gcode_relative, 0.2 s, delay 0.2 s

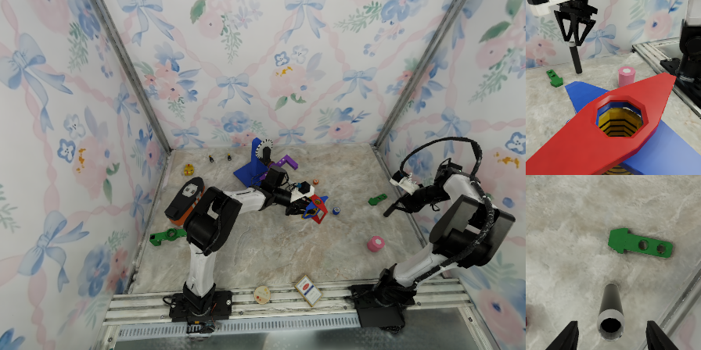R 302 -454 119, 33 21 -92, 56 -83 1, 51. L 277 -92 151, -24 -93 -27, -97 25 0, 29. Camera -123 113 859, 62 -3 -78, -5 -100 1

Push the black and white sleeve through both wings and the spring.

T1 G91 G1 X-0.1 Y0.3 Z-0.3 A0.0 B0.0 C0.0 S52.3
T2 G91 G1 X0.0 Y0.0 Z0.0 A0.0 B0.0 C0.0 S0.1
